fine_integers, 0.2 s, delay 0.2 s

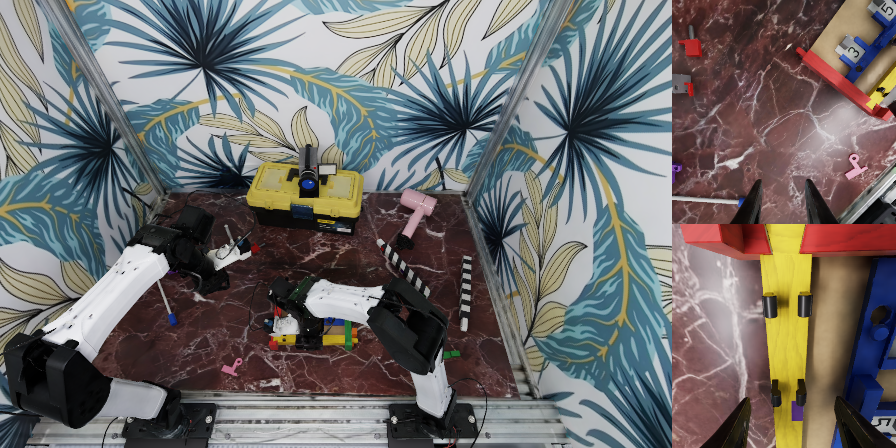R 191 -13 28, 0 0 -100, 100 -1 0, 58. L 276 205 175, 18 -19 -96, -80 -60 -3, 29. Camera -109 -63 898, 62 -1 -79, 0 -100 2
19136,-1266,2841,22316,22077,-58,5757,27623,20459,17545,26997,-13643,3822,2941

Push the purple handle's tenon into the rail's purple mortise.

18793,-1303,6363,22313,22137,-98,5776,27618,20450,17544,26986,-13651,3817,2964
